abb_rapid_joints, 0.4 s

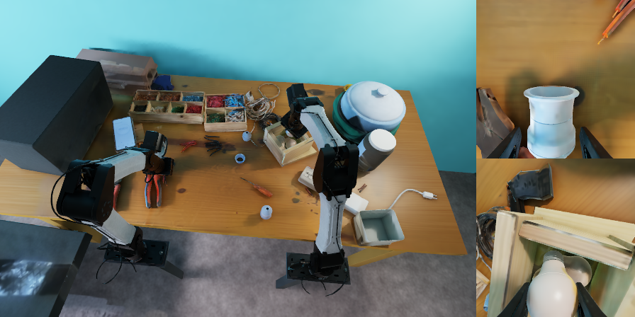R joints 13 127 113 -58 8 55, 498 -217 111, 33 -6 -94, -66 -73 -19, 45. L joints -5 93 45 -23 -2 -7, 321 288 23, 33 1 -94, 3 -100 0, 58. Camera -133 -33 935, 50 3 -86, 8 -100 2
T_ROB_R: MoveAbsJ [13.4,126.7,112.7,-57.8,8.1,55.3], vmax, fine, tool0;
T_ROB_R: g_MoveTo 45.5;
T_ROB_L: MoveAbsJ [-5.2,92.5,44.7,-22.8,-2.1,-6.8], vmax, fine, tool0;
T_ROB_L: g_MoveTo 57.7;

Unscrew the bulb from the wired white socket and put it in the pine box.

T_ROB_R: MoveAbsJ [13.1,127.9,110.5,-52.8,8.1,55.6], vmax, fine, tool0;
T_ROB_R: g_MoveTo 41.2;
T_ROB_L: MoveAbsJ [-5.3,82.9,49.5,-36.8,-2.1,-6.9], vmax, fine, tool0;
T_ROB_L: g_MoveTo 58.3;
